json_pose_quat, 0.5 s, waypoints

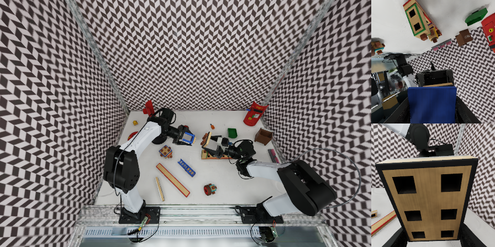R 300 -40 210, 34 94 8, 91 -35 24, 63. L 321 42 201, -14 -88 -46, 88 -32 35, 52. Camera -44 66 797, 63 1 -78, 0 -100 -1
{"right": {"position": [0.300, -0.040, 0.210], "rotation": [0.344, -0.505, -0.454, -0.648], "gripper": 0.063}, "left": {"position": [0.321, 0.042, 0.201], "rotation": [0.411, 0.746, 0.415, -0.321], "gripper": 0.052}}

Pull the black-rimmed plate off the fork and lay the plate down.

{"right": {"gripper": 0.022}, "left": {"position": [0.330, 0.155, 0.132], "rotation": [0.341, 0.875, 0.340, -0.053], "gripper": 0.011}}
